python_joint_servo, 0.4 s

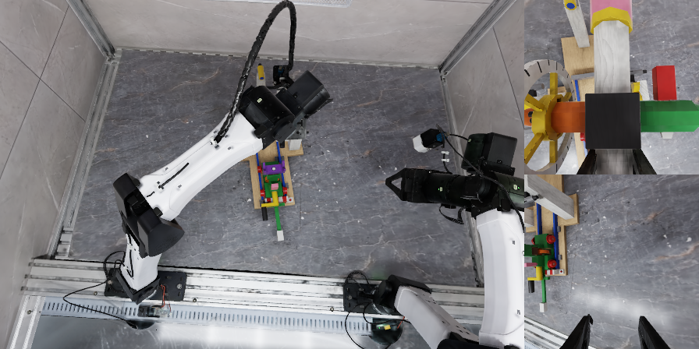R joints -12 68 64 -67 -25 -11, 254 -287 197, 38 35 -86, 13 -94 -33, 44. L joints -47 119 124 -70 -19 -47, 375 -15 220, 51 -8 -86, 4 -99 11, 26. Camera 23 20 829, 34 1 -94, 6 -100 1
right.servo_j([-0.207, 1.180, 1.113, -1.163, -0.435, -0.197])
right.gripper.move(0.044)
left.servo_j([-0.821, 2.081, 2.157, -1.220, -0.326, -0.818])
left.gripper.move(0.026)

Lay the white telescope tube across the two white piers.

left.servo_j([-0.810, 2.142, 2.134, -1.278, -0.415, -0.916])
left.gripper.move(0.015)
